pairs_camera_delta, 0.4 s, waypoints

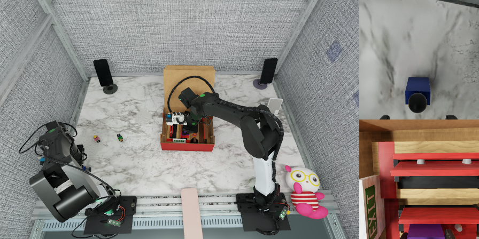R 24 52 921, -31 51 80, 5 -83 55, 27. L -425 194 819, -15 57 80, -20 -82 54, 46. Camera 856, 0 -55 -84

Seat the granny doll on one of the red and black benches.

R: position x=+2 y=-4 z=-6 rotation rx=+0.0 ry=+0.0 rz=-0.5 grip=-11 | L: position x=+0 y=+0 z=+0 grip=+1
